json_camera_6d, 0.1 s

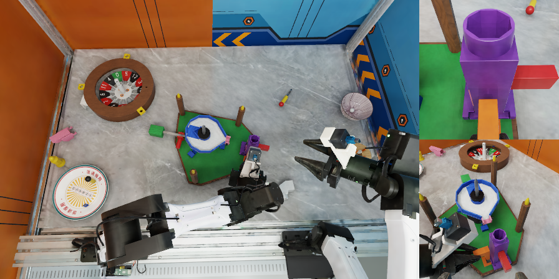R 228 28 592, -77 -30 56, 53 -79 30, 44. L 124 70 781, 18 -61 77, 98 20 -7, 14. Camera 837, 0 -36 -93
{"right": {"position": [0.228, 0.028, 0.592], "rotation": [-0.355, -0.529, -0.771, 0.530, -0.793, 0.301], "gripper": 0.044}, "left": {"position": [0.124, 0.070, 0.781], "rotation": [0.109, -0.765, -0.635, 0.977, 0.200, -0.075], "gripper": 0.014}}

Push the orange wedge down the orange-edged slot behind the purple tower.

{"right": {"position": [0.228, 0.028, 0.592], "rotation": [-0.354, -0.530, -0.770, 0.530, -0.792, 0.301], "gripper": 0.044}, "left": {"position": [0.124, 0.070, 0.781], "rotation": [0.108, -0.765, -0.635, 0.977, 0.200, -0.075], "gripper": 0.000}}
